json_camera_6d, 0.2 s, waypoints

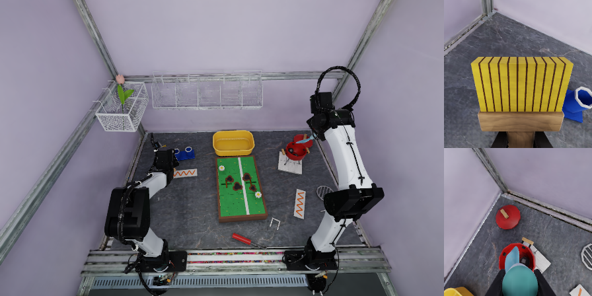R 427 -81 778, 50 3 87, 49 82 -31, 23. L -285 56 945, -28 -24 93, 88 -45 15, 22. Camera 877, -1 -64 -77
{"right": {"position": [0.427, -0.081, 0.778], "rotation": [0.714, -0.578, -0.395, 0.490, 0.816, -0.307], "gripper": 0.023}, "left": {"position": [-0.285, 0.056, 0.945], "rotation": [-0.381, -0.862, -0.336, 0.882, -0.447, 0.147], "gripper": 0.022}}

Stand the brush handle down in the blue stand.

{"right": {"position": [0.428, -0.080, 0.778], "rotation": [0.714, -0.579, -0.394, 0.490, 0.815, -0.308], "gripper": 0.000}, "left": {"position": [-0.305, 0.004, 0.936], "rotation": [-0.233, -0.784, -0.576, 0.896, -0.403, 0.186], "gripper": 0.000}}
